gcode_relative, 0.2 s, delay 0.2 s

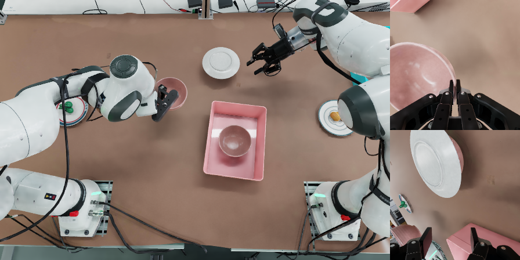R 531 -199 165, -18 74 -65, -35 -67 -66, 56. L 340 190 200, 14 -8 -99, -79 59 -16, 7. Camera -44 25 1046, 32 2 -95, 1 -100 -2

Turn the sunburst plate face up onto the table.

T1 G91 G1 X19.3 Y-8.1 Z-8.1 A5.2 B-3.5 C1.4 S55.9
T2 G91 G1 X-13.1 Y-26.0 Z0.2 A0.0 B-0.2 C-3.3 S0.0
